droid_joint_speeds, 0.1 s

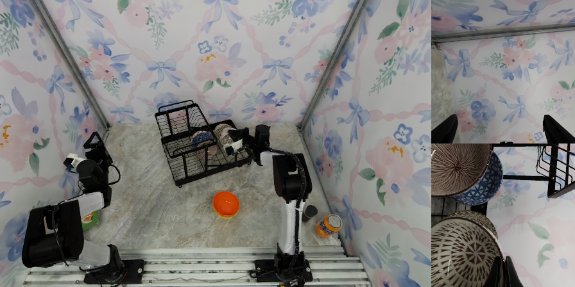R joints 6 126 78 35 -41 -100, 564 -132 148, 66 73 -18, 10 15 98, 6. L joints 13 84 30 59 -5 -84, 413 412 248, 95 30 9, -6 -12 99, 93. Camera -125 -42 895, 64 -2 -77, -1 -100 2

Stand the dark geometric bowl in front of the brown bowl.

[0.00, 0.23, -0.01, 0.16, -0.03, 0.01, 1.00, 0.00, 0.00, 0.00, 0.00, 0.00, 0.00, 0.00]
